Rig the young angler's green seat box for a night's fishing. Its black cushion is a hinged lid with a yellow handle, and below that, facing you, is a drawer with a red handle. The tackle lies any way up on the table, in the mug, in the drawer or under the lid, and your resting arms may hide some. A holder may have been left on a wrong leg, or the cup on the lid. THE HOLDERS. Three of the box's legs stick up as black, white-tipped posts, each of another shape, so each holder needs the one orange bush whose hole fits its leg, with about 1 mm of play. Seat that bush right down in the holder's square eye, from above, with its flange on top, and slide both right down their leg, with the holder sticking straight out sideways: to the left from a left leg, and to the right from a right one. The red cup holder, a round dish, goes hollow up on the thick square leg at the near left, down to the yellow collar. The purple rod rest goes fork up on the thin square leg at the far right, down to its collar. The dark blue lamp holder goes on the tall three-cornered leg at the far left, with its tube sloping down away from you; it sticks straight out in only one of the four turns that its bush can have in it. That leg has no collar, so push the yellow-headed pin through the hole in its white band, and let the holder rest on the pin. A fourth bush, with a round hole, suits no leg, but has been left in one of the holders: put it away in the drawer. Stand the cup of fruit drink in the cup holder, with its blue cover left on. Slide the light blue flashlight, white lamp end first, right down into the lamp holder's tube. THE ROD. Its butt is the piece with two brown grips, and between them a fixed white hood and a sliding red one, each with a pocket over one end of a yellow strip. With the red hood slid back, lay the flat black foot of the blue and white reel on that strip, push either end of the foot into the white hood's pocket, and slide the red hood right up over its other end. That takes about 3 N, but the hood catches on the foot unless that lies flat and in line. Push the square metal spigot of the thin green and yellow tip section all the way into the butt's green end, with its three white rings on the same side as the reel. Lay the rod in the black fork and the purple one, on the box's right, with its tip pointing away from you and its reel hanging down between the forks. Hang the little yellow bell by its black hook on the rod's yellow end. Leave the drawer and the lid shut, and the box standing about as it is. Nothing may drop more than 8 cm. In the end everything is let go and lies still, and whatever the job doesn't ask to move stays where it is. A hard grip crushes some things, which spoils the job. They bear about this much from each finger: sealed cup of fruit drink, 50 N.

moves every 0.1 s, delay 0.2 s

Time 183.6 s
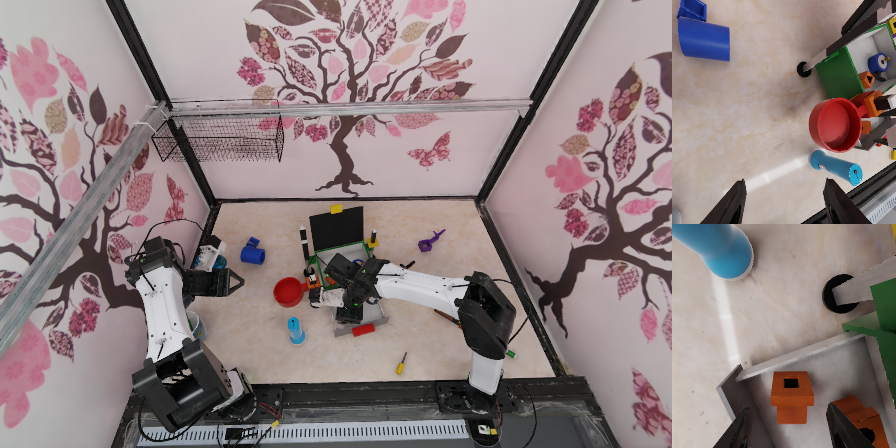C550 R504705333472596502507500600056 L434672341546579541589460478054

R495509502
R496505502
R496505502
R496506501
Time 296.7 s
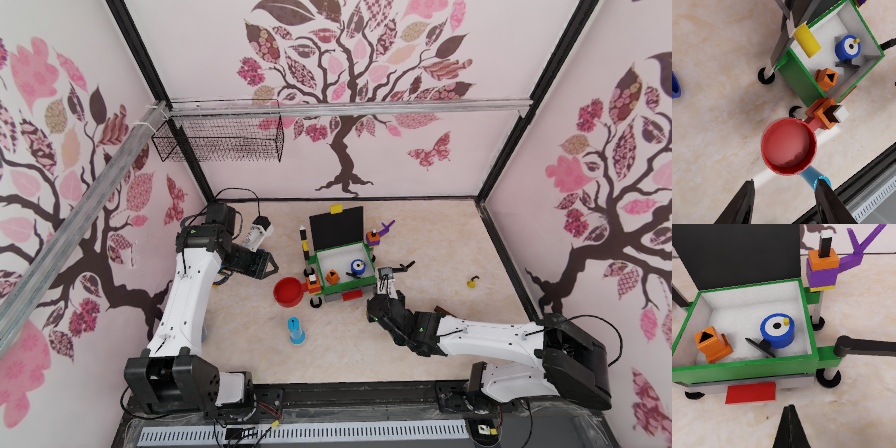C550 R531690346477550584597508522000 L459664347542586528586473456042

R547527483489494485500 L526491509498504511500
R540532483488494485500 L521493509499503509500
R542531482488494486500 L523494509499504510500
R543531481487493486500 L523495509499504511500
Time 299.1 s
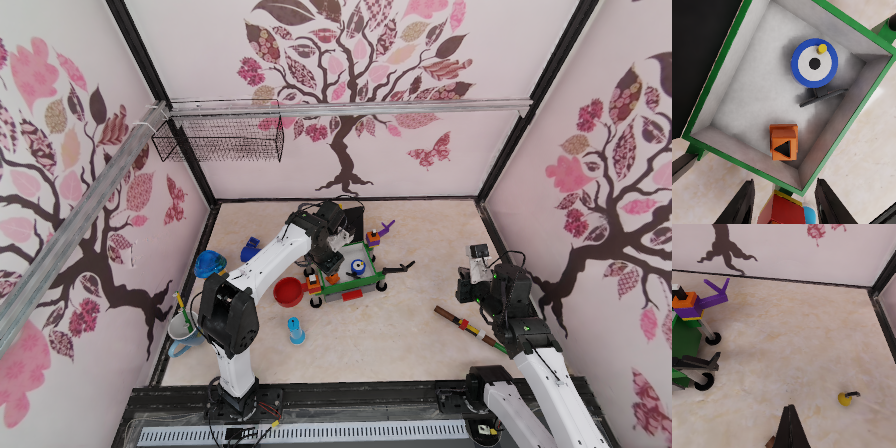C550 R586671351489549586599496515000 L498683359520597516569498428042

R502520485488488504500 L500505502
R497522485488488505500 L499503501
R493523486489489505500
R490522486489489506500
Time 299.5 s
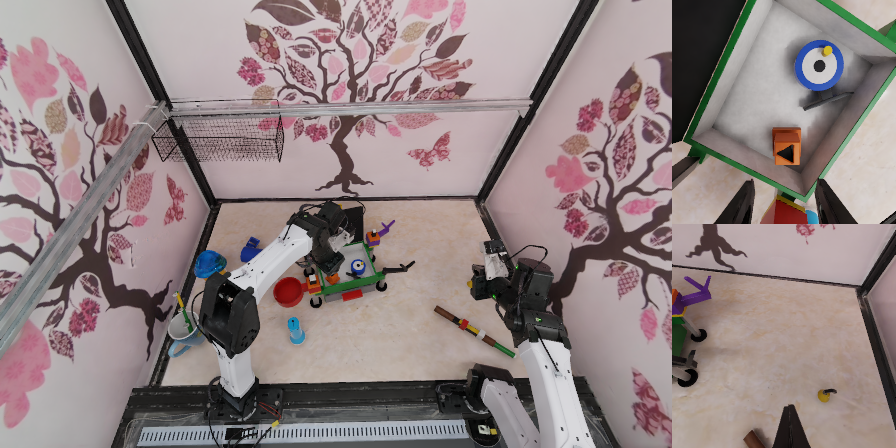C550 R596668352490552585599493515000 L498685360519597518570500428042

R490522487490491506500
R490521487490492507500
R489521487490492507500
R490521488490493507500
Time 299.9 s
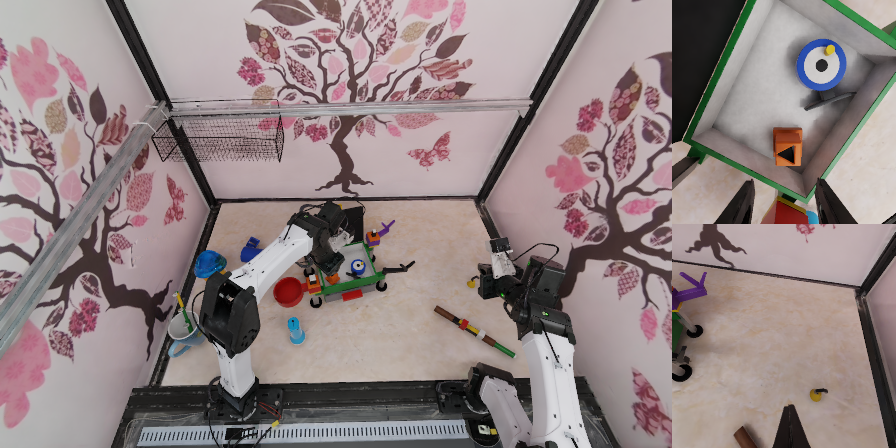C550 R599668352489553584598492518000 L498685360518597518570500429042

R490521489490493507500
R487523488490493508500
R485524487490494508500
R483525487490494509500
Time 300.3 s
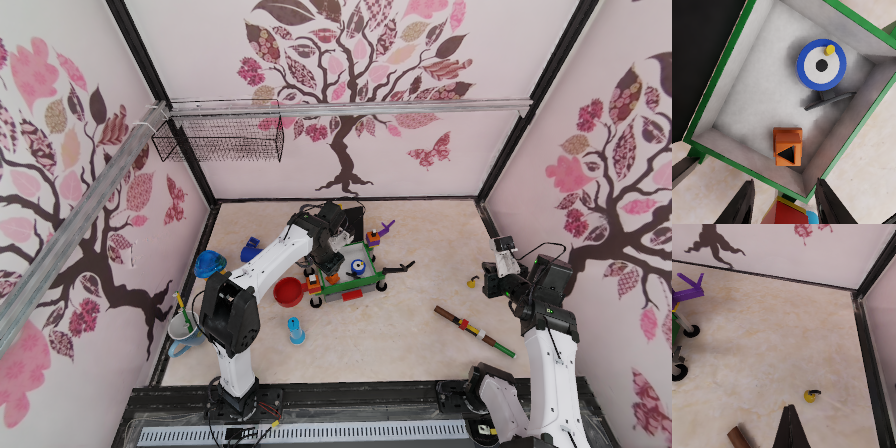C550 R601666352489552584598490519000 L498685360518597518570500429042

R483525487490494509500
R483525487490494509500
R483525487490495508500
R486524487490496508500
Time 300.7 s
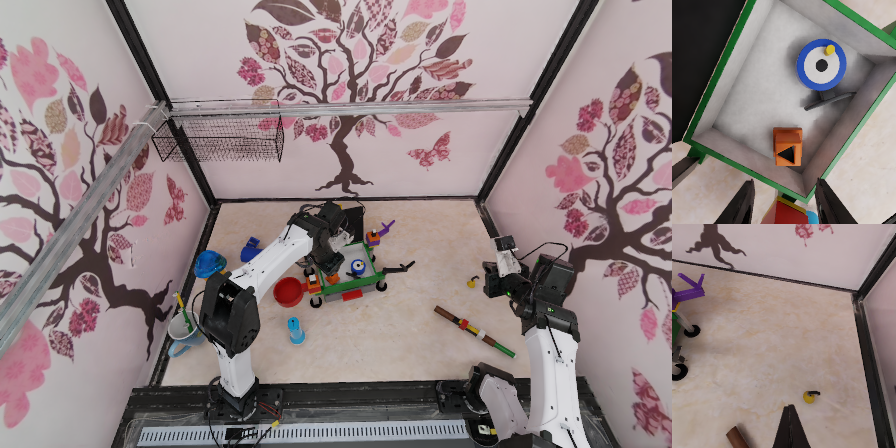C550 R601666352487552584597491520000 L498685360518597518570500429042

R489522489491497506500
R492518491493498505500
R495511495495499503500
R498505497
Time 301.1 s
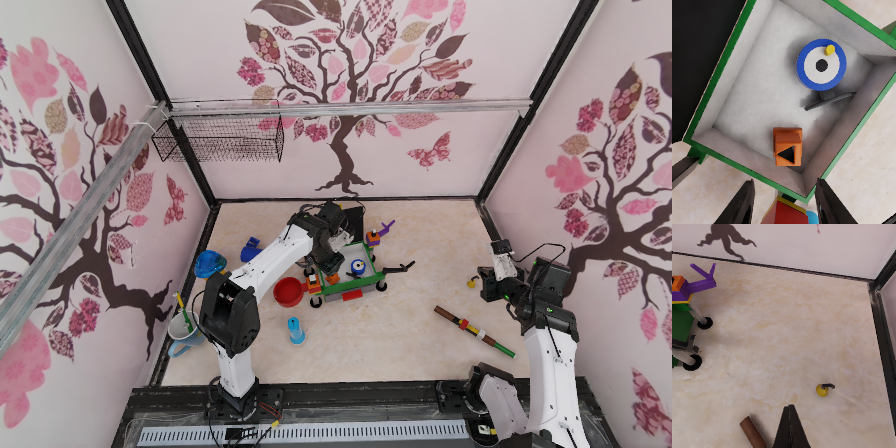C550 R598671350482556581597497524000 L498685360518597518570500429042

hold
hold
R501499501
R501498501
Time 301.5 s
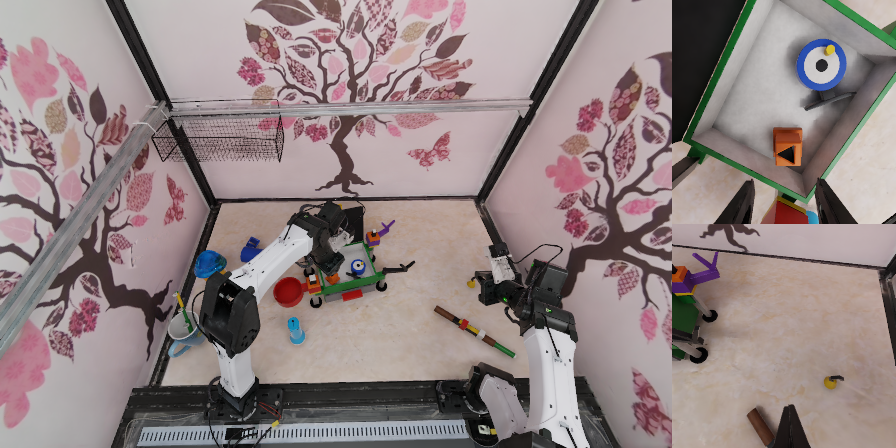C550 R598673349480559578597500525000 L498685360518597518570500429042

R501499501
R501498501
R501499501
R501499501
R501498501
R501499501
R501499501
R501499501
R501499501
R501499501
L503510501500500500506
L505519501500500500506
R501499501 L506520503
L508519506
L510516509
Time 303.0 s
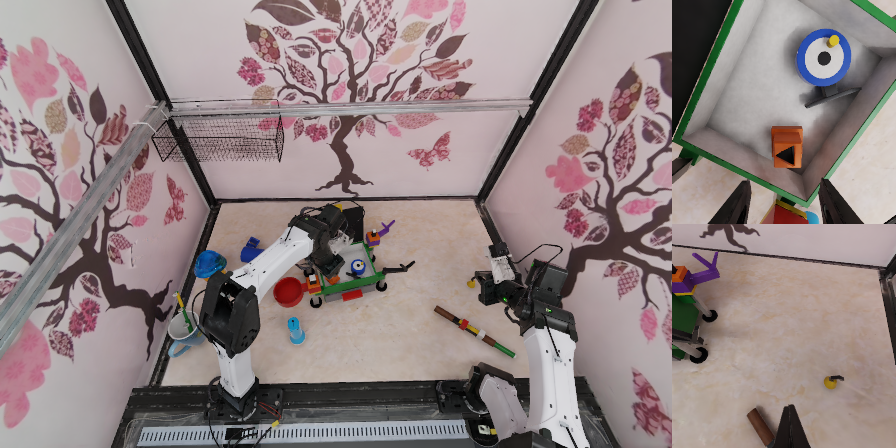C550 R598673349480559578597500525000 L497688359517597516570499429047

L509518508
L508518507
L508517507
L507514507
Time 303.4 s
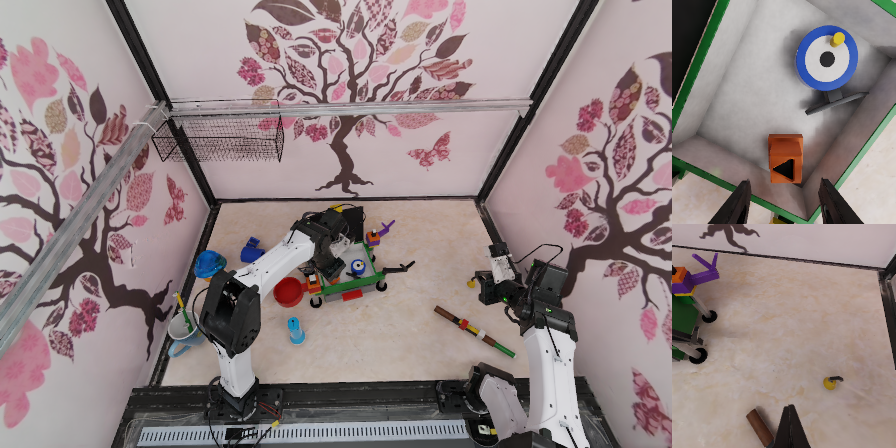C550 R598673349480559579597500525000 L498692360518597517570500429047

L506513506
L506514506
L506516505
L506516505
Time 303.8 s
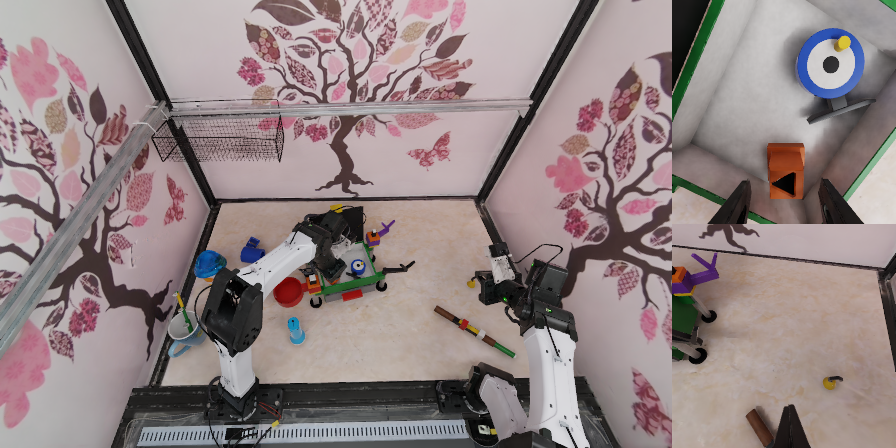C550 R598673349480559579597500524000 L499694360518597518570500429047

L505513504
L504510504
L504508504
L504508503
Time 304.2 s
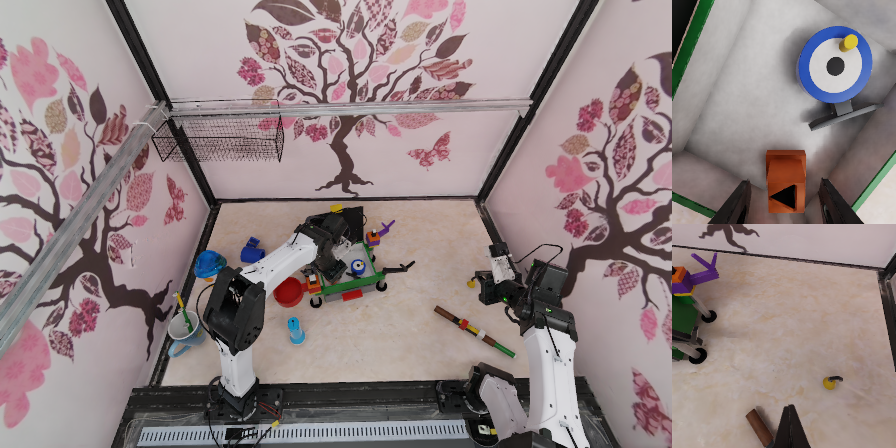C550 R598673349480559578597500524000 L499696361518597518570500429047

L503507502
L502505502
L500502501
hold
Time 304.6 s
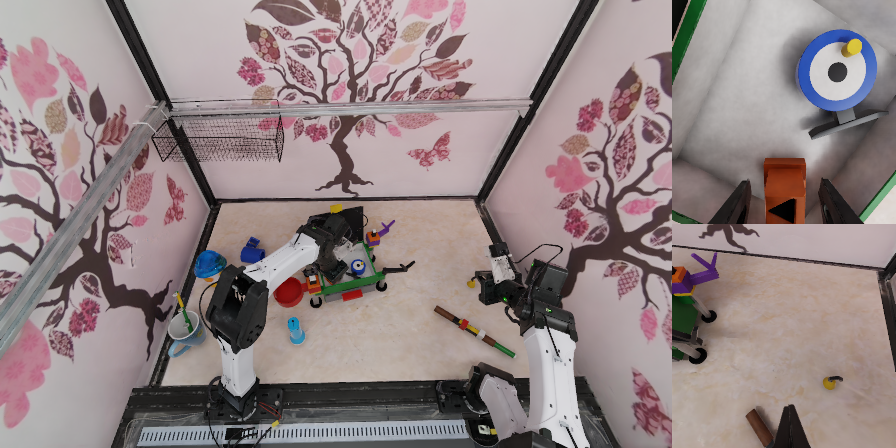C550 R598673349480559578597500524000 L500698362518597517570500429047

hold
L499500500500500500460
L499500500500500500460
L499499500500500500473
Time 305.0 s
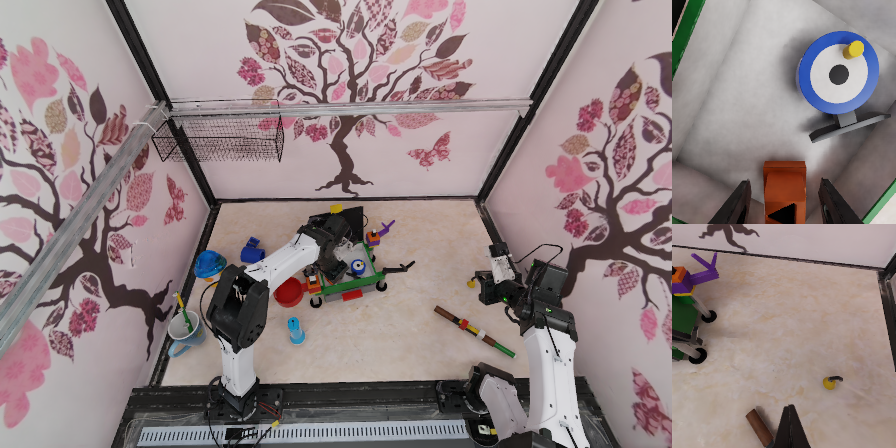C550 R598673349480559578597500524000 L501698362518597518570500429037

L499499500500500500476
L499499500500500500476
L499500500500500500476
hold
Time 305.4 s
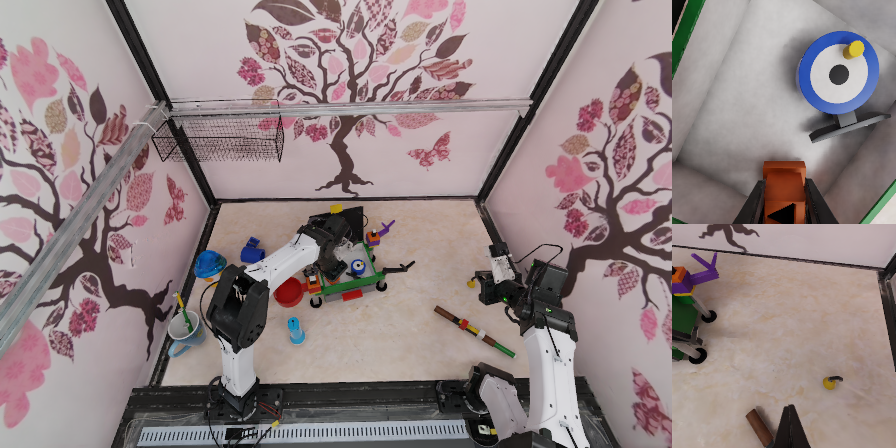C550 R598673349480559578597500524000 L501698362518597518570500429025

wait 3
R487497498504496500540 L500484500501501500490
R474494495507491501540 L500470499502501499490
R473494494507491502540 L499466500
R468495492507490503523 L500460501503500499490
R463496491507488504515 L499458499
R465497491506488504500 L499462498
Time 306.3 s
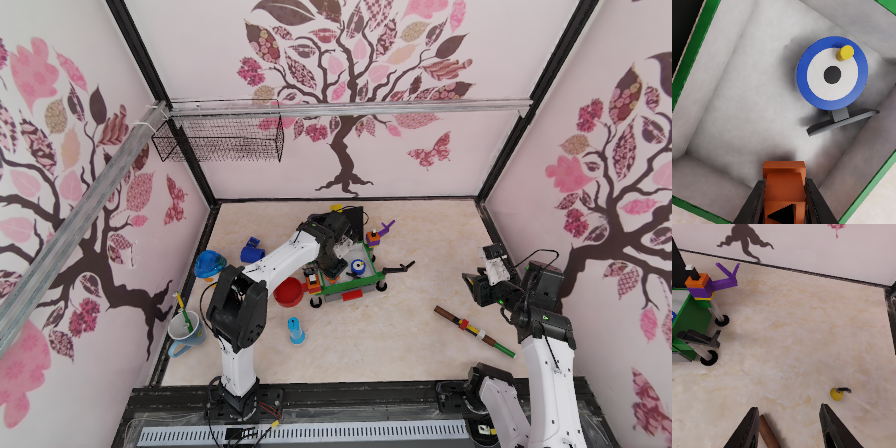C550 R592669348475553581595496531051 L501695362518597517570499429025

R467495491506489503500 L499462498498499495490
R467494492507490503500 L501462497493498490490
R462495492507488503500 L510461494489499484490
R463495492507489503500 L515466491486499479490
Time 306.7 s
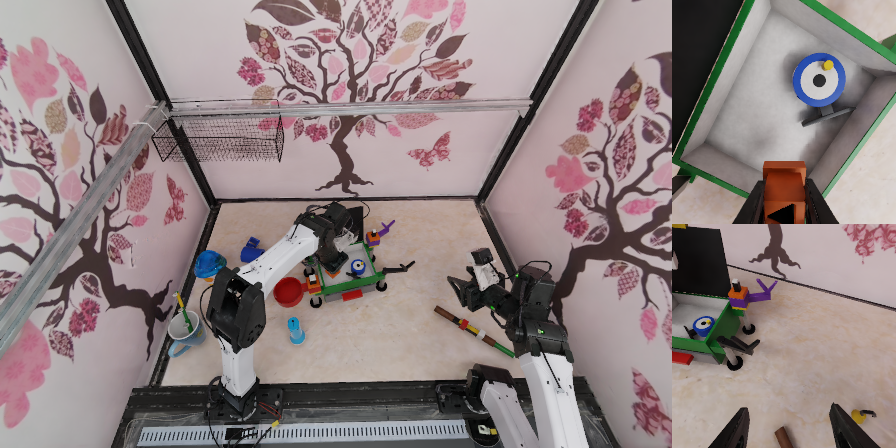C550 R580666345463546581590494544060 L501686362520597517570498429025

R466491494508490503500 L521475485482501477490
R468489494509491503500 L526478481480502476490
R469487495510491503500 L530474481481502474490
R469486495510491503500 L532470481481502473490
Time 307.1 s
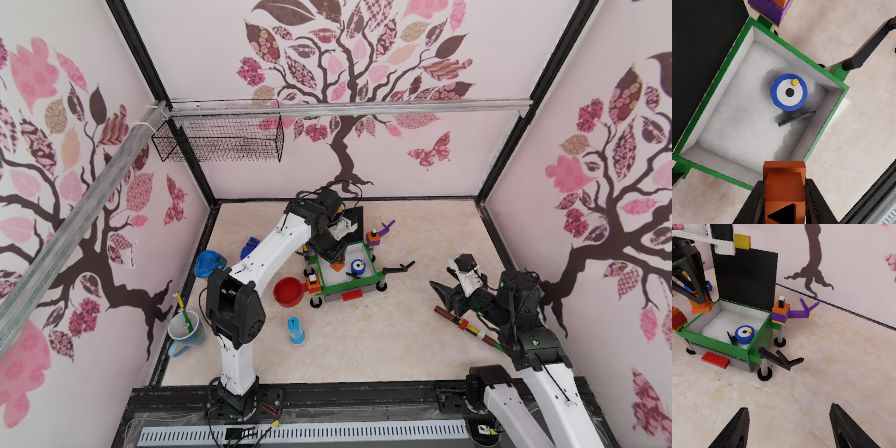C550 R568663341450539577582492557060 L504677362534593510570482431025

R467488497509491503500 L533467484483502472490
R465492498508491502500 L533465488484502471490
R466494499507491502500 L530469489484502473490
R470494499507493502500 L526472490485501476490
